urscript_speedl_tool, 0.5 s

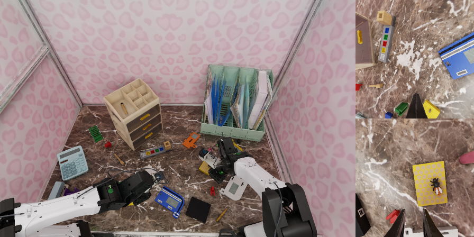R 152 847 371, -26 94 21, 67 2 74, 28. L -145 790 302, 19 81 55, 47 42 -78, 0. Camera 912, -1 77 63, 100 1 0

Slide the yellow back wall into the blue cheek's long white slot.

speedl(in_tool([-0.027, 0.104, -0.025, -0.03, -0.08, 0.07]), a=5) # right
rq_move(183) # right
speedl(in_tool([0.017, 0.042, 0.012, 0.07, 0.09, 0.29]), a=5) # left
rq_move(255) # left
